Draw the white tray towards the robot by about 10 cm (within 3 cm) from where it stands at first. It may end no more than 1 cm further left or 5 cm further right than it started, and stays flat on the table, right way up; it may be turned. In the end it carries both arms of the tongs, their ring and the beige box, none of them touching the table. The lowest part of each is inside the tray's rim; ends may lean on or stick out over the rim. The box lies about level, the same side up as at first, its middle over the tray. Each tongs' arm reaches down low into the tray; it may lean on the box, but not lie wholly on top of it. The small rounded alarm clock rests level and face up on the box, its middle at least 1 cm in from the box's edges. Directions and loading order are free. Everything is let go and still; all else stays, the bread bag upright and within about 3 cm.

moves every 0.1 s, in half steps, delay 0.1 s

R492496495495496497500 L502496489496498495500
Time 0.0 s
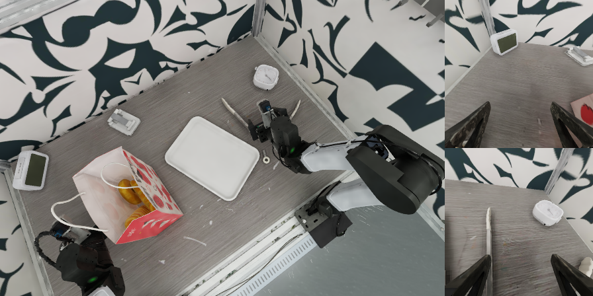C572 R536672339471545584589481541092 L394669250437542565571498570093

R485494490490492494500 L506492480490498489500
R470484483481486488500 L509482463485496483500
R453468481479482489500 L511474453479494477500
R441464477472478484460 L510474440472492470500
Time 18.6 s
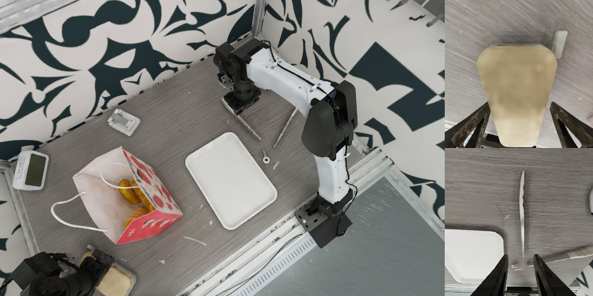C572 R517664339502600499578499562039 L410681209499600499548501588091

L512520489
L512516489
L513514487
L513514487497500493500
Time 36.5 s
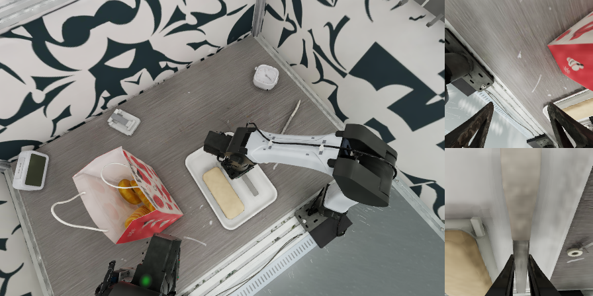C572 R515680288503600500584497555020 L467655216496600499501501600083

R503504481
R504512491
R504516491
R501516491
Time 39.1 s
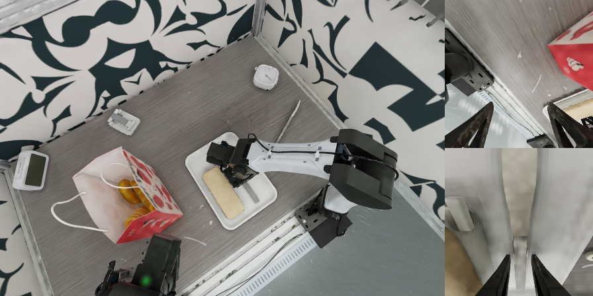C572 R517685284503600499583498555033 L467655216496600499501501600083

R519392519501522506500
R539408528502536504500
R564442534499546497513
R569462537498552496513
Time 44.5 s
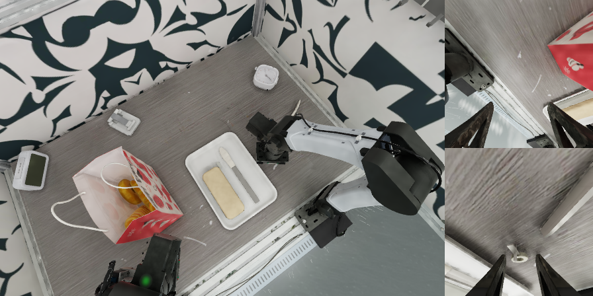C572 R541686300501600498600499497046 L467655216496600499501501600083

R499502502501498498471
R499500502501500498471
R500500500501500498484
R500500500501500498494
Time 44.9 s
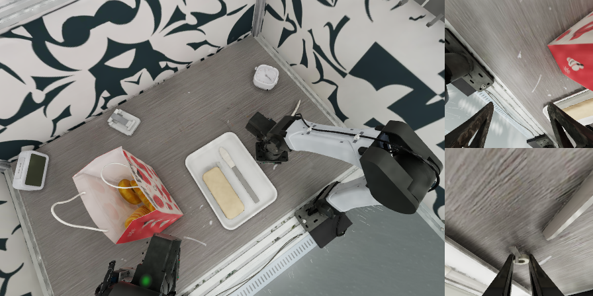C572 R541687300501600499600499498024 L467655216496600499501501600083

R500498500501500498494
R502500501501500498494
R502498501500502500504
R501498503
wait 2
R500482500
R500464500
R486436500500504500500
R470414502501506503500
R447422501502514504500
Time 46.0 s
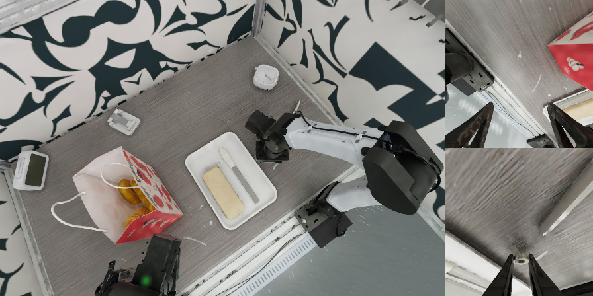C572 R540683301502600498600498497024 L467655216496600499501501600083

R434446491501520503500
R429468485498524499500
R426484486495528497500
R424486492497532498500
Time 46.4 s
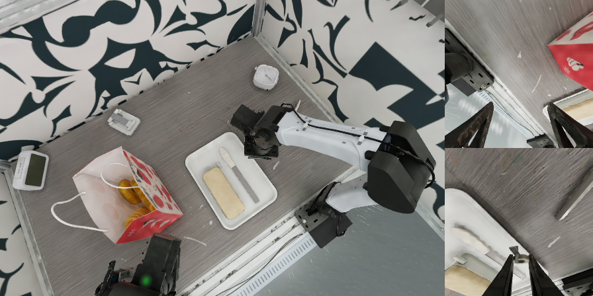C572 R529675301501600500600499492024 L467655216496600499501501600083

R421482494497532501500
R421480494497532501500
R421482494497532501500
R422482492498532499500
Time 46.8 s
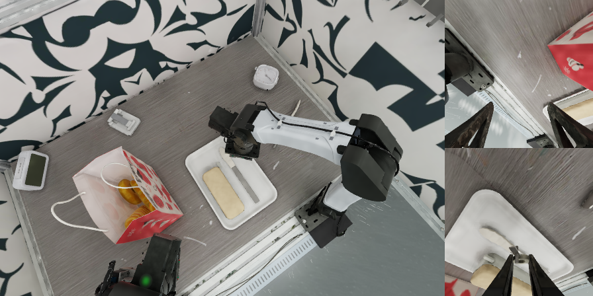C572 R515673301501600501598500480024 L467655216496600499501501600083

R423484491497532498500
R424482489497530498500
R425482490497530498500
R428482490497530498500
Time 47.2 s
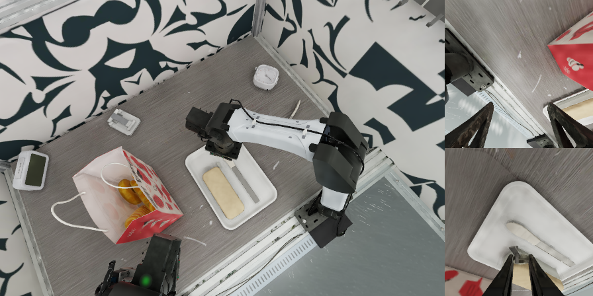C572 R501672301500600501595500467024 L467655216496600499501501600083

R428484490497530498500
R431496489497530498500
R434508488496530495500
R458530487496524495500
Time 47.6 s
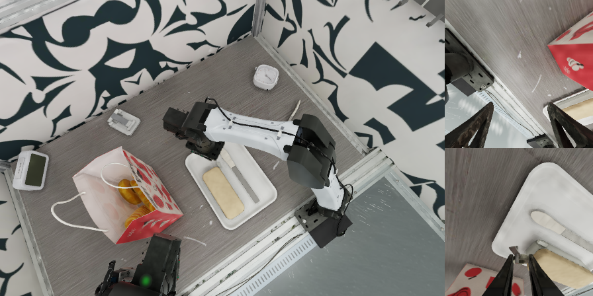C572 R487671301499600501590501456024 L467655216496600499501501600083

R481542488496516495500
R499544490498512496500
R499530494498508499500
R496530495
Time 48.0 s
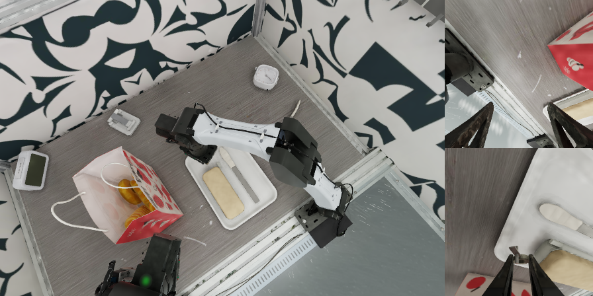C572 R483676300502600500586498449024 L467655216496600499501501600083

R496530495
R499532494
R499532494
R499528494
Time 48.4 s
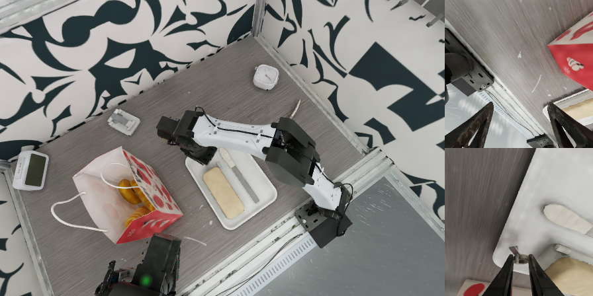C572 R483680300502600500586498448024 L467655216496600499501501600083

R499526494
R500526493
R500524493
R500520493
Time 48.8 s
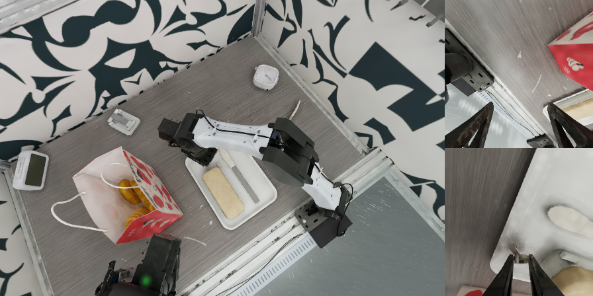C572 R483683300502600500585499448024 L467655216496600499501501600083

R500514493
R500510493
R503508492
R503508492
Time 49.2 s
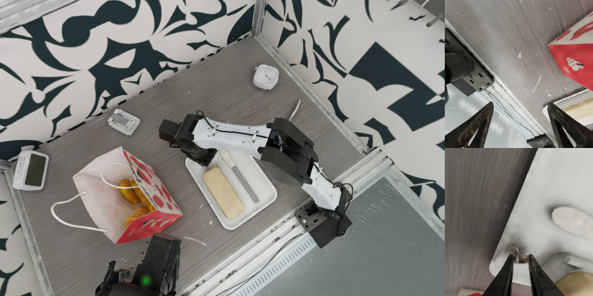C572 R483684300501600500585499448024 L467655216496600499501501600083

R503508492
R503506492
R502504494
R502502497
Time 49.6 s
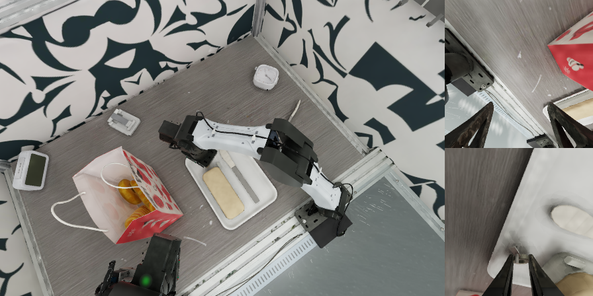C572 R483685300502600500585498448024 L467655216496600499501501600083

hold
hold
R500500500499500502514
R500500500499500502514
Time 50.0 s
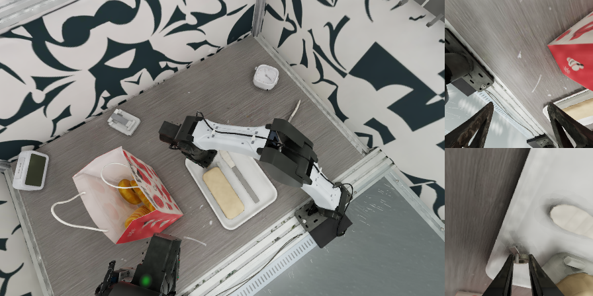C572 R483685299502600500585498448025 L467655216496600499501501600083

R500480500499500502510
R497460501
R502424504
R507390507
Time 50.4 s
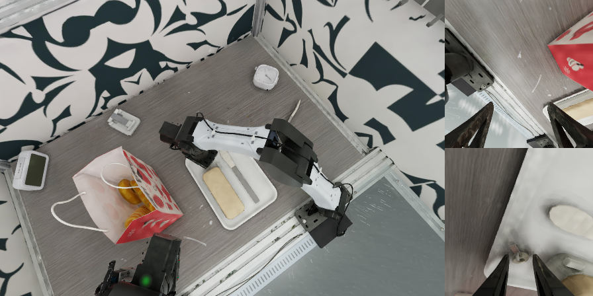C572 R483685299503600500585497448037 L467655216496600499501501600083

R532390516502500501500
R557402522
R579422532504498500500
R591444539506498499500
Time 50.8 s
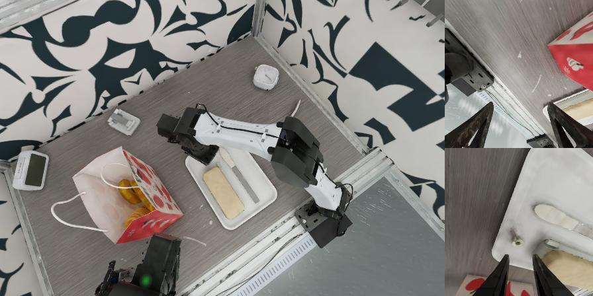C572 R486675300503600499585497447037 L467655216496600499501501600083

R591460539508496498500
R585466542509494501500
R578466545512494503500
R573464549513494506500
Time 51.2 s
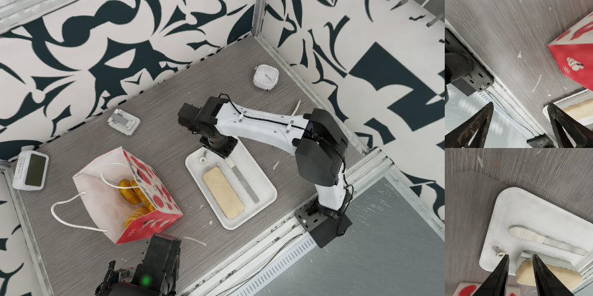C572 R502672304507600499584493446037 L467655216496600499501501600083

R573464549513494506500
R573464549514492504500
R576466549514492504500
R576468549515492503500
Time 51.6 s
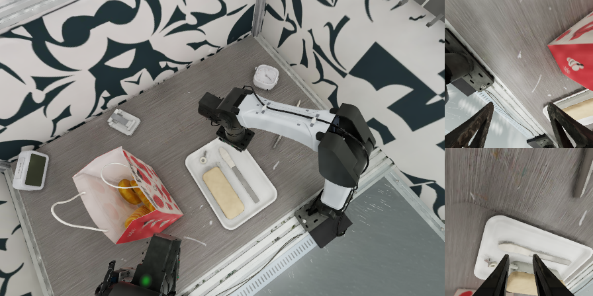C572 R514670310507600501584494446037 L467655216496600499501501600083

R577470547515492503500
R577470547515492503500
R577470547513492501500
R579470548513492501500
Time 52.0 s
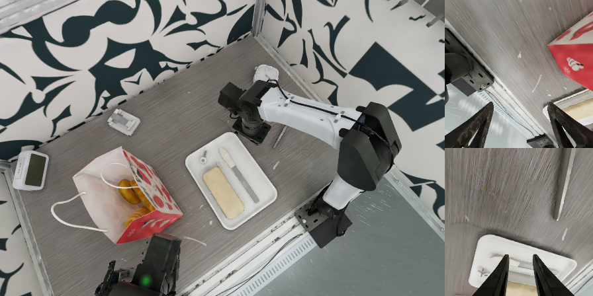C572 R527669315508600503584495446037 L467655216496600499501501600083

R580472546513492501500
R581474545514492500500
R581472545514490500500
R578472545514490500500
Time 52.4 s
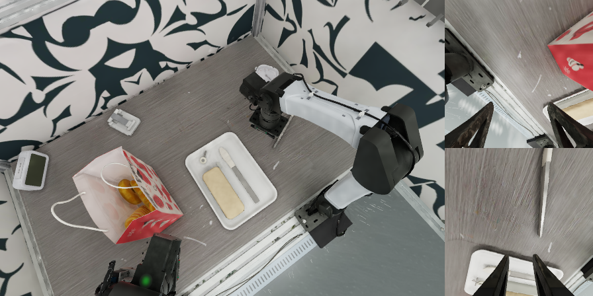C572 R540668321509600505584495445037 L467655216496600499501501600083

R575474543513490499500
R566476538513490499500
R555478533513490499500
R537478524513492499500
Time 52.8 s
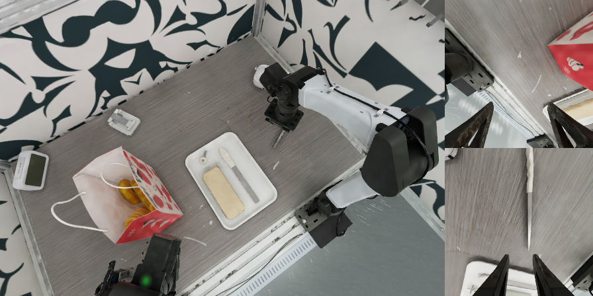C572 R551667326509599507584496446037 L467655216496600499501501600083

R531478522513492499500
R528478523512494500500
R531478522512494500500
R529478521512496500500
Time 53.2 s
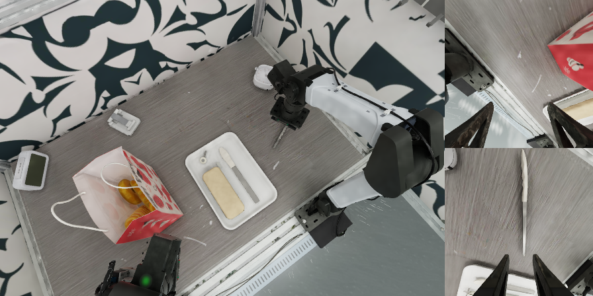C572 R555666328509599508585496447037 L467655216496600499501501600083

R526478519512496500500
R523478520512496500500
R523478520510496499500
R524478518510496499500
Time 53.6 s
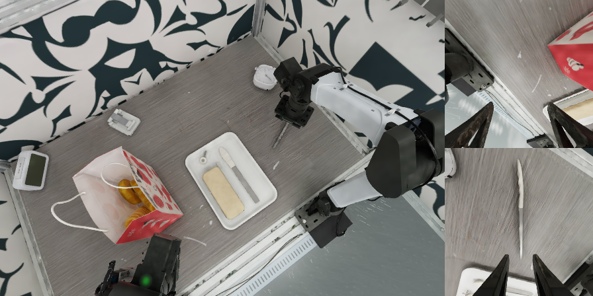C572 R558666329509599508585496447037 L467655216496600499501501600083

R518480516510496499500
R513478513512496500500
R509480513512496500500
R509480513512498500500
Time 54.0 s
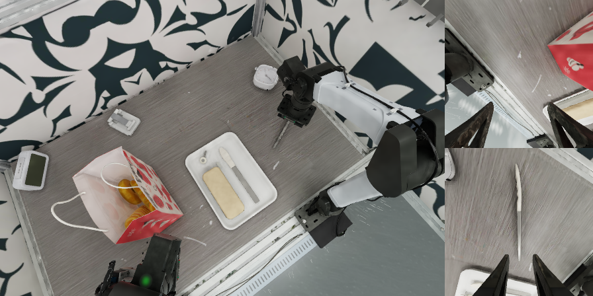C572 R560666330510599508585496448037 L467655216496600499501501600083

R509480513510498499500
R509480513510498499500
R508482510510498499500
R505486508507500500500
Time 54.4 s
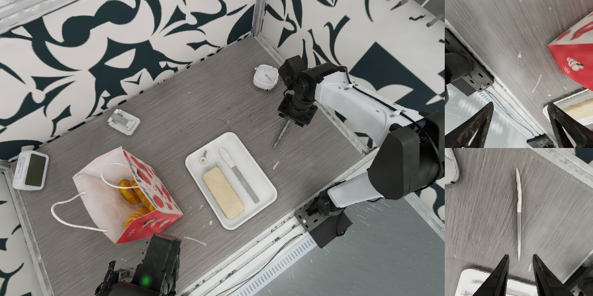C572 R560665330510599511586497449037 L467655216496600499501501600083

R501494506
hold
hold
hold
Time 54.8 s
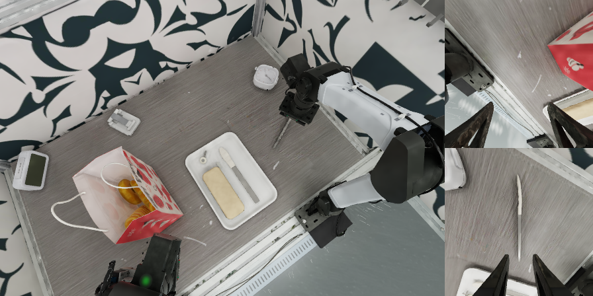C572 R561663331510599514586499449037 L467655216496600499501501600083

R501512506
R505522510
R510544518
R514564523496502500500
R510578521
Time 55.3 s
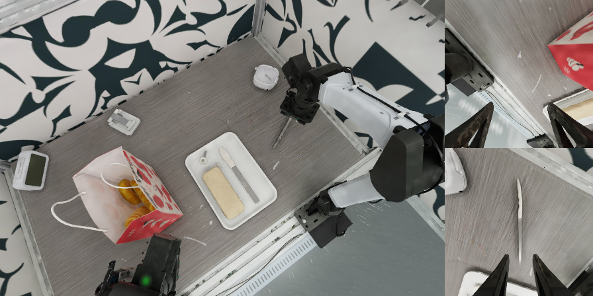C572 R562666333509598515585500448037 L467655216496600499501501600083

R504576517
R497564512
R494542510
R494536510
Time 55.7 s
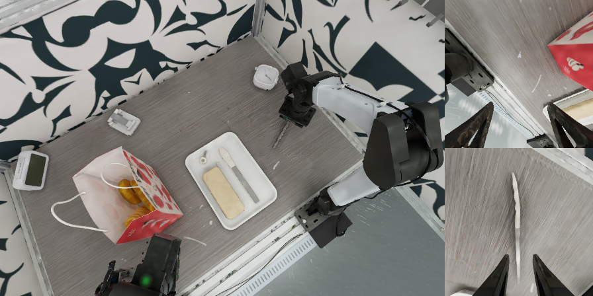C572 R564676334511599512585498447037 L467655216496600499501501600083

R494536506
R497540501
R498538496
R497534498
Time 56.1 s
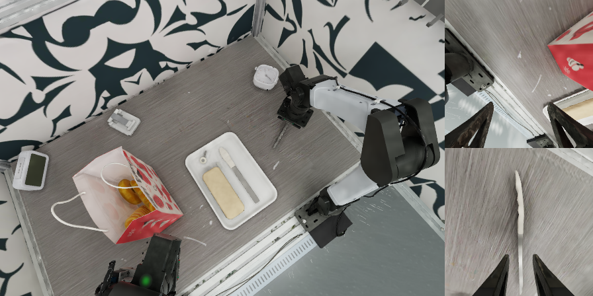C572 R563680335510599514585499448037 L467655216496600499501501600083

R498532499
R497532498
R498532496
R498526496
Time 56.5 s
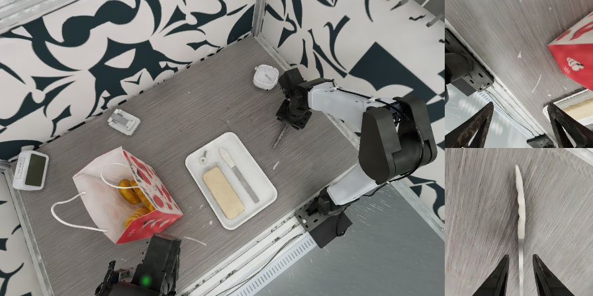C572 R563683336510598514585499448037 L467655216496600499501501600083

R499520494
R499516494
R500514493
R498514492
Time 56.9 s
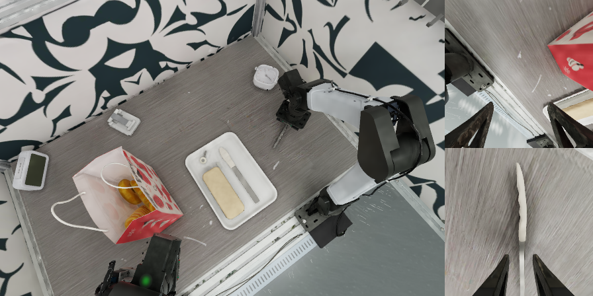C572 R563684336510598515585500448037 L467655216496600499501501600083

R498514492
R498514492496502500469
R499510494497502501469
R497504498499502502485
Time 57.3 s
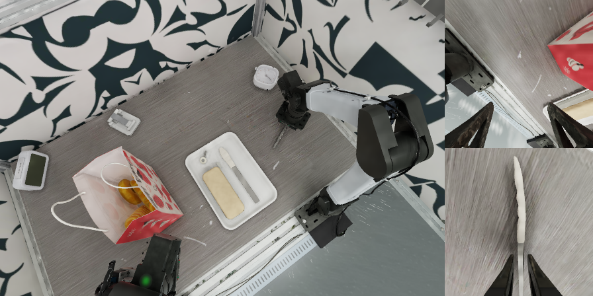C572 R564685335510599513585498448014 L467655216496600499501501600083

R497502498
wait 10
R497482498
R497464498
R488438490499494502500
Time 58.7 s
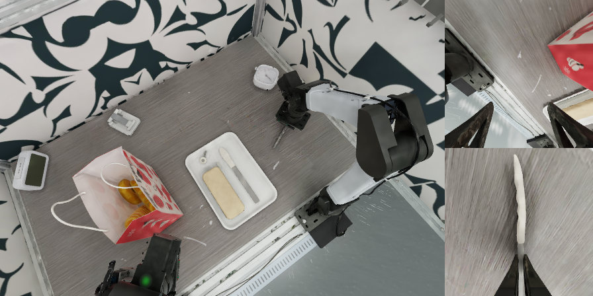C572 R564685335510599513585498447008 L467655216496600499501501600083

R480410480500486500500
R464410467503470499500
R447422457506456502500
R442446442503448499500
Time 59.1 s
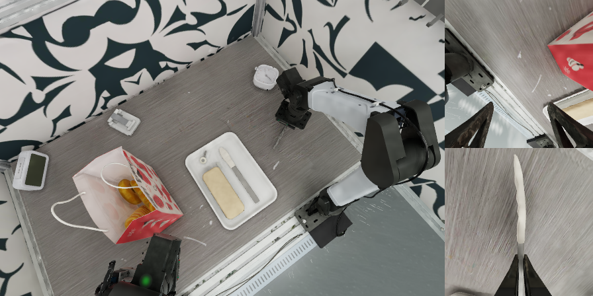C572 R560678332508599513588499452008 L467655216496600499501501600083

R445464434501446498500
R449472432500444496500
R449470434502444497500
R447468438504444498500
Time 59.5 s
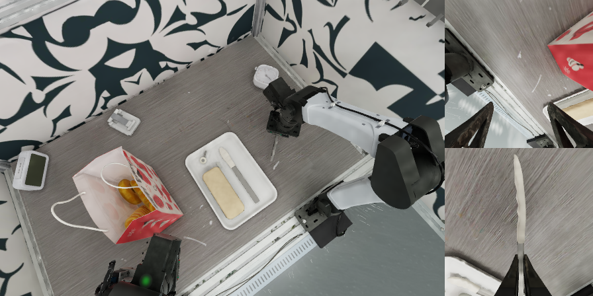C572 R550674322504599514597499476008 L467655216496600499501501600083

R446468439504444498500
R447470438504444498500
R449470439502444497500
R450470437501446498500
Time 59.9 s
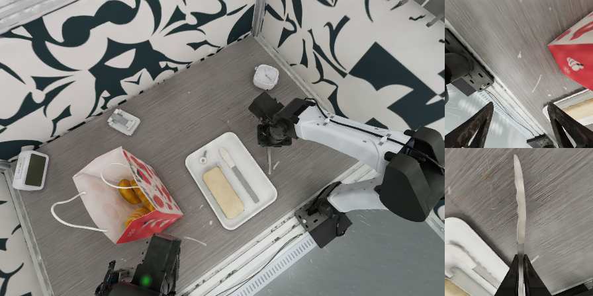C572 R540672312500599515600500503008 L467655216496600499501501600083

R449470439503446499500
R448468440504446500500
R445464441506444502500
R445472445506446502500
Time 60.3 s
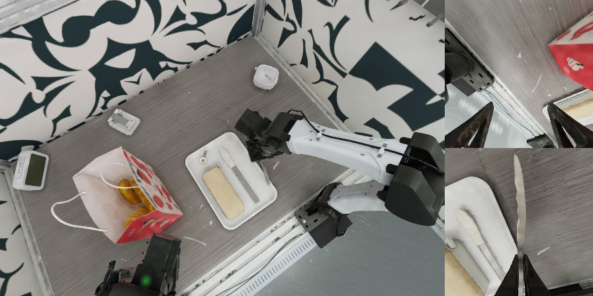C572 R531672301497599513596499529008 L467655216496600499501501600083

R443480449505446503500
R454502468505460503500
R464518486506472506500
R474530500507482504500
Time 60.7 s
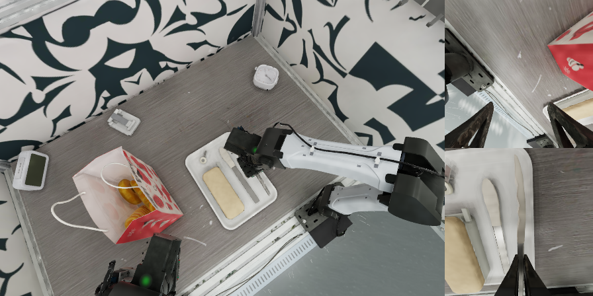C572 R524673292495599512587499549008 L467655216496600499501501600083

R484520502505486503500
R485516505505488503500
R483510508506490506500
R487514506505490503500
